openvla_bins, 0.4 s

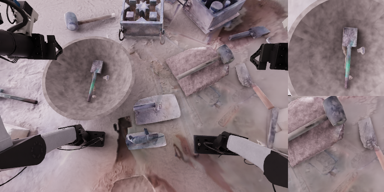R 385 -114 454, 5 -19 98, 100 4 -4, 92. L -322 -151 484, 4 -19 98, 100 2 -3, 92. Camera 762, -2 -27 -96

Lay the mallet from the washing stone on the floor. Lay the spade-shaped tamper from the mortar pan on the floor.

121 115 152 120 132 164 241 132 132 155 119 128 131 238
